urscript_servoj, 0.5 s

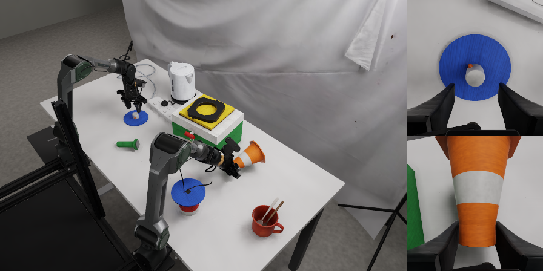R joints 1 111 -55 89 -16 -65, 448 -221 64, 68 -7 -73, -18 -98 -7, 43. L joints 12 111 -73 0 58 -8, 353 368 67, 0 0 -100, 33 -94 0, 55. Camera -230 -798 1037, 49 55 -68, 75 -67 0
servoj([0.0189, 1.9325, -0.9674, 1.5460, -0.2807, -1.1304]) # right
rq_move(145) # right
servoj([0.2155, 1.9430, -1.2746, 0.0021, 1.0043, -0.1469]) # left
rq_move(115) # left

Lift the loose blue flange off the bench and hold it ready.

servoj([0.0216, 1.9143, -0.9622, 1.4971, -0.2722, -1.0795]) # right
rq_move(177) # right
rq_move(113) # left
